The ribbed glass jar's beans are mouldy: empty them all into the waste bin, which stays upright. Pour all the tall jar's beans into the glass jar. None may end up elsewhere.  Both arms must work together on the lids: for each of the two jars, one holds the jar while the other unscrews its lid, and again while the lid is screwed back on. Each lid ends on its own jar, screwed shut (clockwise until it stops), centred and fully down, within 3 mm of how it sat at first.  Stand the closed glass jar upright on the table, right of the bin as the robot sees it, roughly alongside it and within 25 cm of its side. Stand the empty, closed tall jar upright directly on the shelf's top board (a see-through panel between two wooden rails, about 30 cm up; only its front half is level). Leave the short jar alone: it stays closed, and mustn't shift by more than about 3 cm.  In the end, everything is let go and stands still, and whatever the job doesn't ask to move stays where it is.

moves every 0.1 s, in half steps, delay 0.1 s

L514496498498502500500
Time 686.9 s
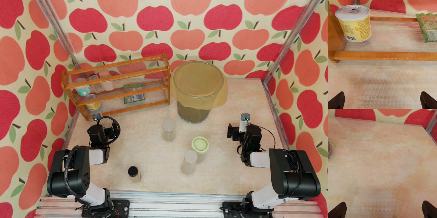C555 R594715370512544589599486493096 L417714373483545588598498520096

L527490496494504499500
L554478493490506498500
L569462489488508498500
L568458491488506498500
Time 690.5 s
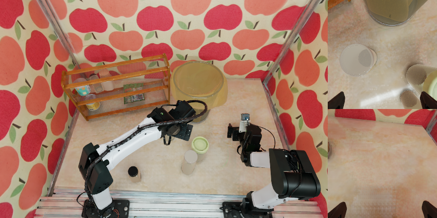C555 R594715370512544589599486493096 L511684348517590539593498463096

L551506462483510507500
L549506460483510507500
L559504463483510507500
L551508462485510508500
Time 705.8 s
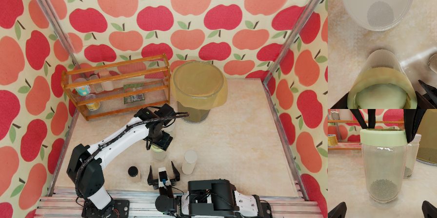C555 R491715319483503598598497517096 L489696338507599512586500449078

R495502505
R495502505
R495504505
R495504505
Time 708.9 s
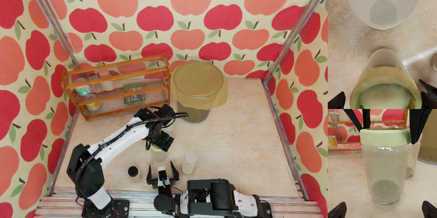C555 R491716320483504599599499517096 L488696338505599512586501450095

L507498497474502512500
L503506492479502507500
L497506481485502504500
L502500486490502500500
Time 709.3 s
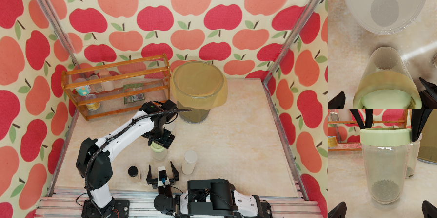C555 R491716320483504599599499517096 L488696338499600503586502450095

L507500493494502499500
L509500495
L511500498
L511500498
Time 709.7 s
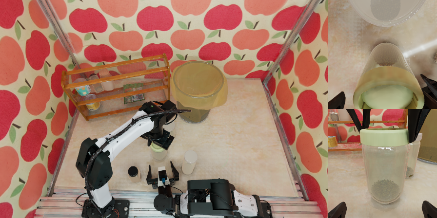C555 R491716320483504599599499517096 L487696338499600502586502450095

L511500498
L511500498
L511500498
L511500498
L511500498
L508500499
L506502499
hold
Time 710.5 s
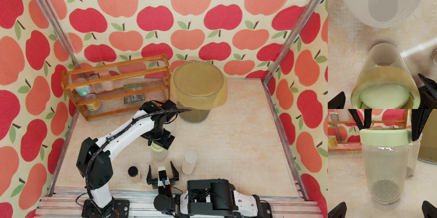C555 R491716320483504599599499517096 L488696338500600500586500449095

hold
hold
L502502500500500500465
L500502500500500500466
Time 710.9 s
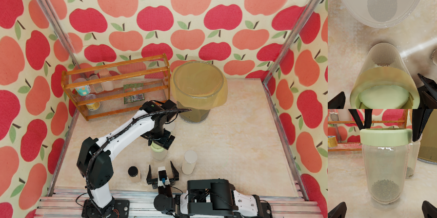C555 R491716320483504599599499517096 L489696338500600500586500449080

L500502502500500500481
L498502502500500500484
L500502502500500500484
L500502500500500500484
R501500506
R500500514
R497502532
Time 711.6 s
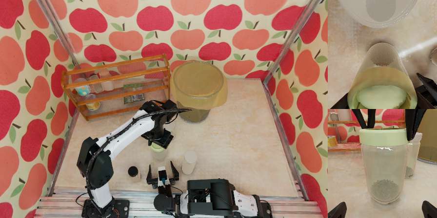C555 R491716321484504599599499516096 L489696337500600500586499449078

R494502546
R491500553
R489498551
R486496532502494500500
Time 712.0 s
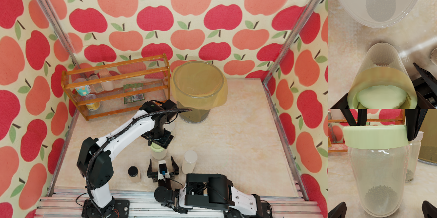C555 R491717328486504599599500514096 L489696337500600500586499449078

R486496524502492500500
R485496520502492498500
R488494522502494498500
R489492516
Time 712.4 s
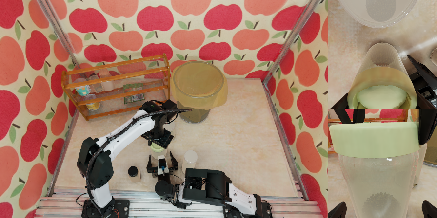C555 R490717333485504599599500515096 L489696337500600500586499449078

R492494513
R490496511
R491496515
R493496515
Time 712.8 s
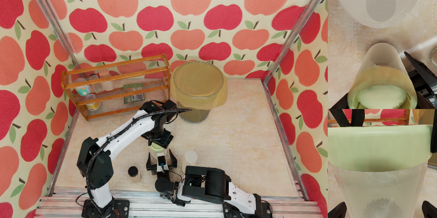C555 R489717336484504599599500516096 L489696337500600500586499449078

R494496513
R494498511
R493498507
R495496503
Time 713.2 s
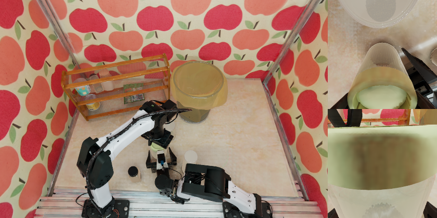C555 R489717338484504599599500516096 L489696337500600500586499449078

R494496499
R496496499
R496496499
R496496499
R496496499
R496496499
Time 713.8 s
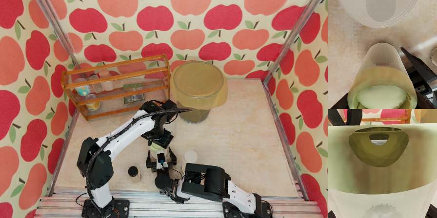C555 R489717338484504599599500516096 L489696337500600500586499449078

R496496499
R498496500
hold
hold
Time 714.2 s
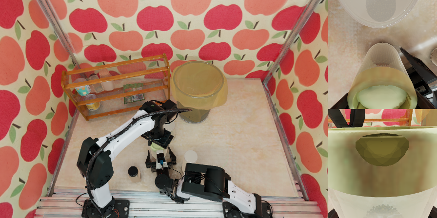C555 R489717338483503599599499517096 L489696337500600500586499449078

hold
R500500500500500502464
R500500500500500500464
R500500500500500500481
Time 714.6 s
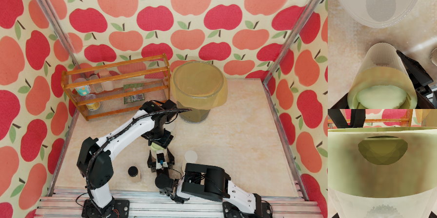C555 R488717338483503598598499517077 L489696338500600500586500449078

R500500500500500500484
R500500500500500500484
R500500500500500500484
L498502500500460502490
L498502500500418500490
L500502500498384500490
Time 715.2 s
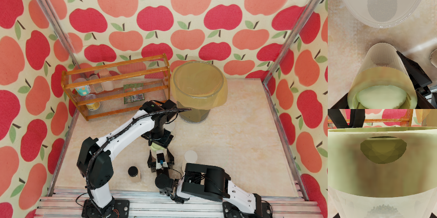C555 R488717338483503598598499517077 L489696338500600500590500456078

L500502500498364500490
L500502498498356500490
L500500500498350498490
L502502500498348498490
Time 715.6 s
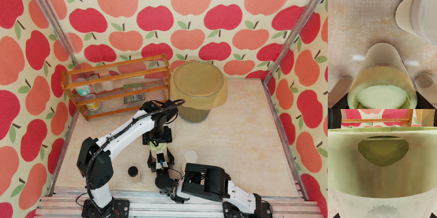C555 R488717338483503598598499517077 L488696338500600500597500523078

L502502500498348498490
L502502500498388500490
L502500500500428500490
L502496500500462500490
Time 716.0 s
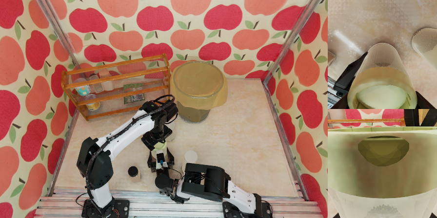C555 R488717338483503598598499517077 L488696337500600500572500570078

L502492500500480500490
L502478502500488500490
L502468502500492500490
L502466502500494500490
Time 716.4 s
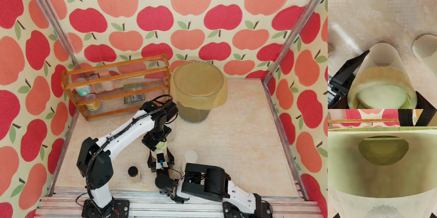C555 R488717338483503598598499517077 L488695337500600500564500577078

L502462502
L502464502
L501464504
L501466504
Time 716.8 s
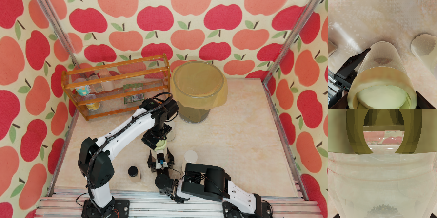C555 R488717338483503598599499517077 L489692338500600500564500577078

L502470502
L498472502
L496472501
L496476499
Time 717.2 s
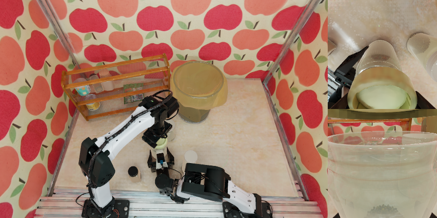C555 R488717338483503598599499517077 L489689339501600500564499577078

L494480499
L492484497
L494484499
L496484499
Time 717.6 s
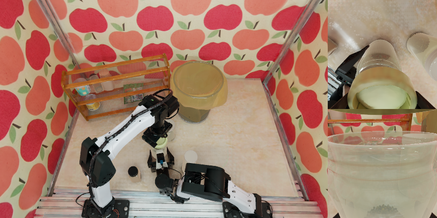C555 R488717338483503598599499517077 L489688338500600500564500577078

L496484499
L496484501
L496484501
L496484501
L496484501
L496484501
L496488501
L496494497
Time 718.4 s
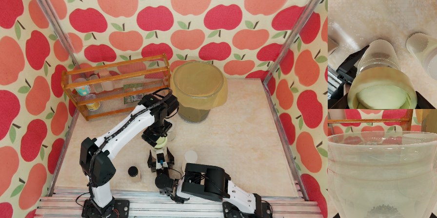C555 R488717338483503598599499517077 L489687339501600500563499577078

hold
hold
hold
hold
R498488500501500506490 L490492509501498496490
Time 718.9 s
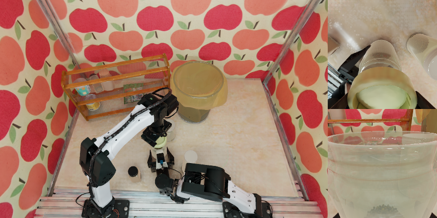C555 R488717338483503598599499517077 L489687338500600500563500578078

R496478499504500513490 L479486517501498492490
R494470501503500517490 L453482527504500490490
R494462501505500521490 L434480529506502487490
R492458501506500523490 L435478524506506487490
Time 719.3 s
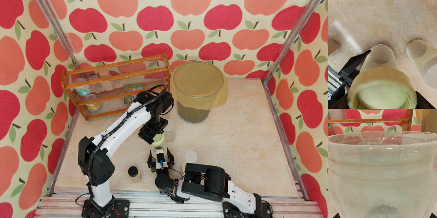C555 R488717338483503598599499517077 L484687342502600499559500581078

R492454501506500523490 L434492517508508487490
R492454501506500523490 L438510516508510491490
R492452501505500521490 L433528515507510493490
R492454501505500521490 L457518515509510493490
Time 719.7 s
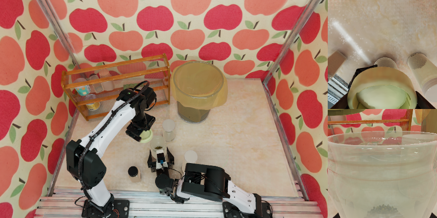C555 R488716338483503598598500517077 L470688345505600497557499582078

R492448501505500521490 L462524518511512496490
R494442501505500521490 L464534522513512496490
R494434501505500521490 L454548523511510498490
R494434501505500521490 L462538522511508498490
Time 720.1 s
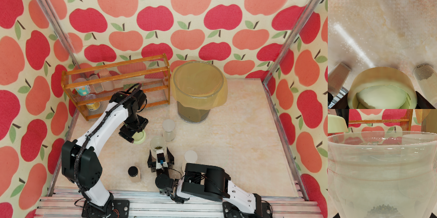C555 R488716338483503598598500517077 L462696346505600496558500581078

R494426499507500521490 L465538527512508500490
R496420499506500523490 L467546527514510500490
R496418499505500521490 L457562525512508504490
R498422500505500521490 L461548524512506504490
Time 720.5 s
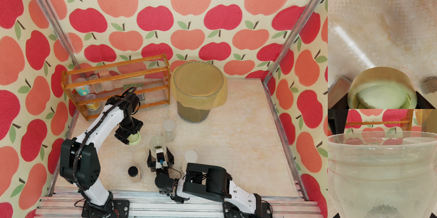C555 R488714338482503598598501518077 L456704347505600496558500581078

R498418500505500521490 L467552527511508506490
R498418502505500521490 L469562527511510506490
R498418502503498521490 L466576523507510507490
R491396505502494527490 L470576519505510507490
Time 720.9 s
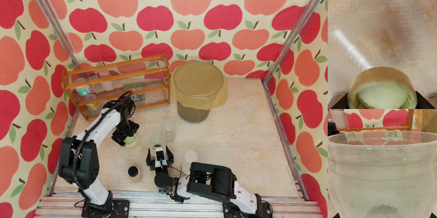C555 R487709338482502598598502518077 L450713349503600497559500581078

R487376506501490533490 L478566521507510505490
R487376508500490535490 L488550520510510504490
R488370508498488538490 L491540517510508504490
R490370509496486538490 L493534515508506503490
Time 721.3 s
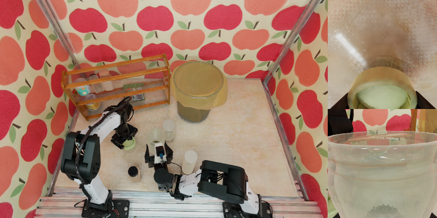C555 R485699339478503597597508522077 L448720350502600497560501580078

R488362508495484540490 L494532511506506503490
R489372506498488538490 L494526509506504503490
R493370505495486540490 L493522507506504503490
R499368504493486539490 L493518505504504503490
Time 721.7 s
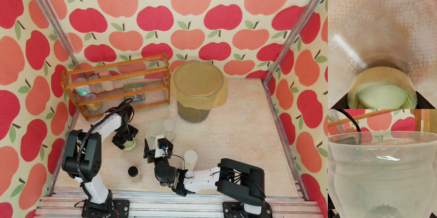C555 R484686340471505596594519528077 L448724351502600499561500579078

R507358507493484541490 L493518505503504505490
R507362507495488542490 L493518503503504505490
R511360506495486544490 L494516501501504504490
R517362505493484541490 L494512501
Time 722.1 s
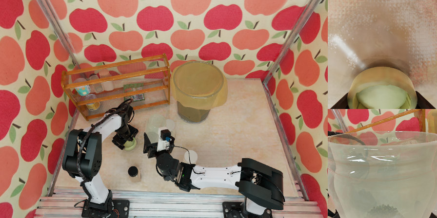C555 R485675342465508593590530532077 L448725351502600499561499579078

R523356506491482541490 L494510501
R521364506493486539490 L494508501
R525358506493484543490 L496508501504504503490
R531362507491482541490 L496508501504504503490
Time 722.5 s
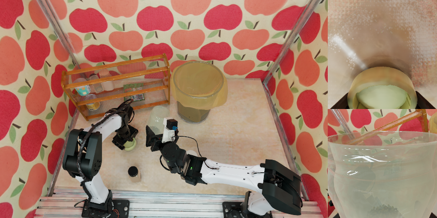C555 R487664344458512590585540535077 L448725351502600499561500579078

R539356511489480543490 L496508501504504503490
R548348518486482544490 L494508501502504502519
R549346520486480546490 L494508501502504502519
R548356518487480542490 L496506501502504502515
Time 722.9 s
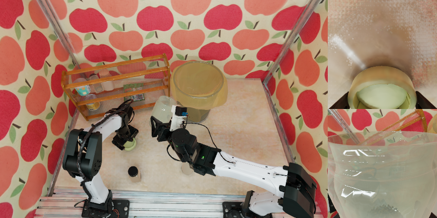C555 R494654349451517586578552534077 L448726351502600499561499579095

R549372522487478540490 L496506501
R548382526485478538490 L496506501
R548384528488478536490 L496506501
R550384531490478537490 L496506499
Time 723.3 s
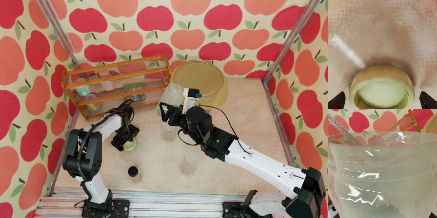C555 R501648357446524581572563529077 L448726352502600499561499579095

R550386531494476537490 L496506501
R547396532494476535490 L496506501
R547412536492474535490 L494500499
R542426538490472533490 L496494499
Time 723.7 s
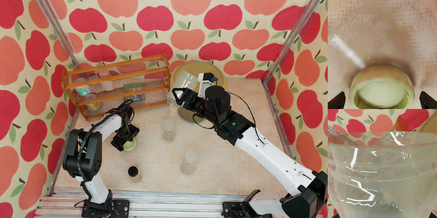C555 R514641368440528575563575522077 L448726352502600499561499579095

R533434530493472531490 L496492499
R530438529490472533490 L496474499
R528438529488472535490 L496456501504504503500
R517428519486474536490 L495438503508512501500
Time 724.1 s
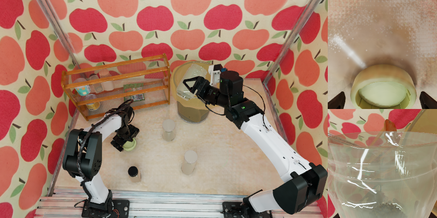C555 R522643377433533567554583514077 L448725351502600498561500579095

R507422505483478538490 L497426504514520500500
R489414484482480537490 L496424499520532499500
R480406472480482537490 L497430495524542500500
R481406470478486537490 L499438492527548498500
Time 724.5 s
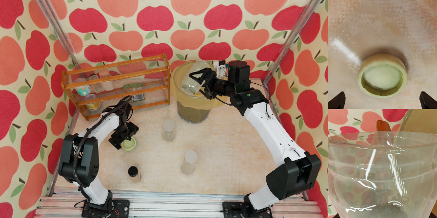C555 R525641381425534556540592497077 L448715351503600505570494572095

R484410473474488536490 L498446486526550500500
R493418479472490534490 L501452482526552500500
R497424483470492533490 L505452485527554498500
R498428486470492533490 L507452483527554496500
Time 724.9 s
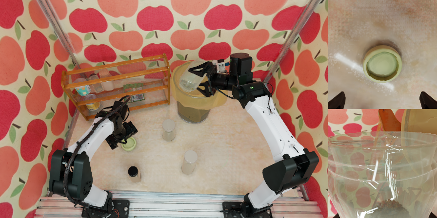C555 R524635381419534549527594480077 L448708348506599515584487553095

R497428483468492533490 L509452485529556497500
R497426483468492533490 L511454484531554497500
R499426484468492533490 L513454482531556495500
R501428484470490533490 L515454482531556495500
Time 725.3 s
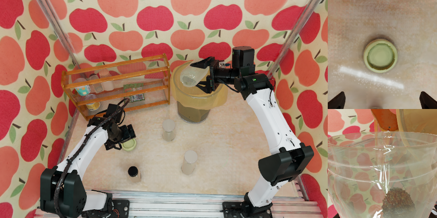C555 R525632382416533542515590459077 L448702343512596524594481529095

R501430484468490533490 L515454482533554495500
R502432486468490533490 L517456481533554495500
R502434486468490533490 L518456479533556495500
R505436485468490531490 L518456479533556495500
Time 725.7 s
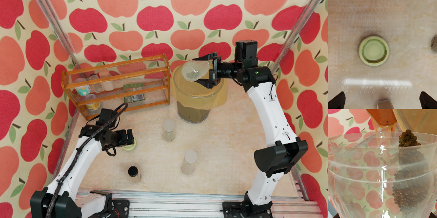C555 R526628385412530536503580441077 L449696339520592533597477504095

R505438485471490530490 L520458477533556497500
R503444482478490525490 L521460471533556497500
R500452478484490522490 L523460469533556497500
R498458475491490515490 L524460467533556497500
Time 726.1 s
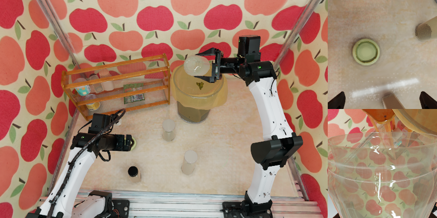C555 R527625386409527531495569428077 L450690335530587539595478478095

R496458475500490512490 L526460466533556497500
R498458477507492509490 L526462464533556497500
R498460477509492508490 L526462464533556495500
R497462479509492508490 L529462462533558495500
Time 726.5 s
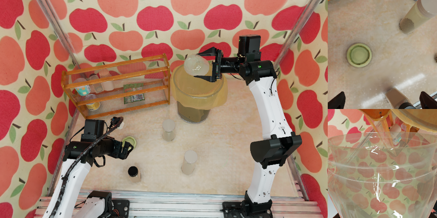C555 R527625386408526530494566425077 L452685330539582542587482454095

R497462479511492506490 L531462463533558495500
R499462480511492506490 L533464461533556495500
R499462480511492506490 L530466465533552495500
R499460480511492506490 L527468470529544495500
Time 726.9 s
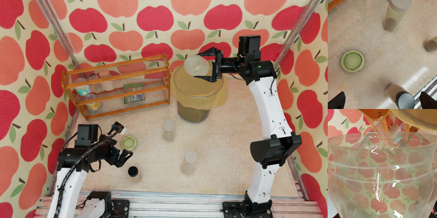C555 R527625386408526530494565424077 L454681324550576542574488434095

R499460480513492506490 L524472476527538494500
R499460482513492506490 L524474480523534496500
R497460481513492506490 L521474483523530496500
R499460480513492506490 L521472483521528493500
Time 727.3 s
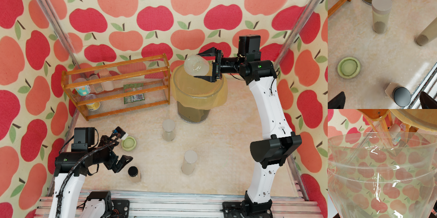C555 R527625386408526529494565424077 L456679321555573539564493423095

R497460481513492506490 L518474489519522493500
R499460482513492506490 L518472489519522493500
R499460482513492506490 L518470489521522493500
R499460482513492506490 L515472492519518493500
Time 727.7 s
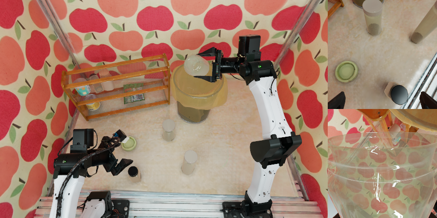C555 R527625386408526529494565424077 L457678319559572538558496418095

R499460482513492506490 L515472496517514493500
R499460480513492506490 L512474500515510494500
R499462482513494506490 L512476502515508494500
R498470486512496504490 L512476504513508494500
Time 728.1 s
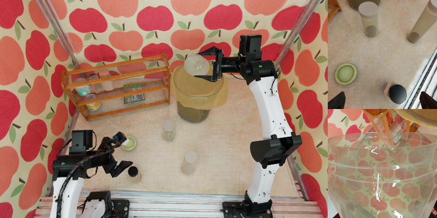C555 R527624385407524528495566425077 L457678318560571538555498417095

R498474488510496504490 L512476504513506494500
R498476488510498504490 L512476504513506494500
R498476488510498504490 L512476504513506494500
R500476488508498501490 L510476504513506494500
